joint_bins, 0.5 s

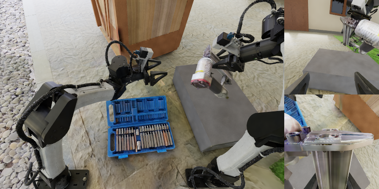R joints -14 107 129 -92 -37 -85, 388 -305 330, 41 51 -75, 91 -31 28, 38. L joints -34 117 76 49 42 -12, 402 -97 275, 23 -97 10, -97 -22 12, 75. Camera -6 7 684, 55 -4 -84, -1 -100 4

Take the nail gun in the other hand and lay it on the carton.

130 139 115 127 184 94 0 128 128 128 128 129 128 200
